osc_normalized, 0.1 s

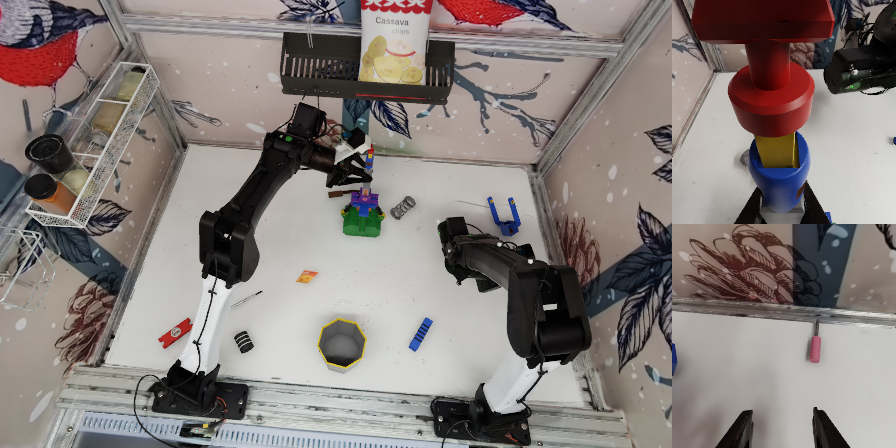R 328 -388 84, 17 -83 -53, -99 -16 -7, 37. L 487 -24 231, -1 -92 -38, -100 2 -1, 18. Camera -92 14 935, 53 3 -85, 8 -100 1

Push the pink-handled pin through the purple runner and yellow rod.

[-0.008, -0.036, -0.007, -0.003, -0.005, -0.033, 0.16, 0.000, 0.000, 0.000, 0.000, 0.000, 0.000, 0.89]
